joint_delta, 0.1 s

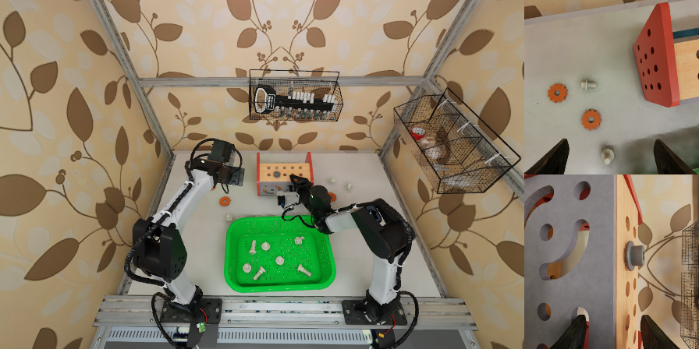R joints 29 113 49 57 0 -86, 460 -55 127, 87 47 -14, 16 0 99, 50. L joints -16 96 88 -46 -3 -5, 428 193 202, 57 -10 -82, -18 -98 0, 79. Camera -112 57 875, 63 2 -77, 1 -100 -1

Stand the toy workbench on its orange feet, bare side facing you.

R500502514487501501499 L500500500500500500501
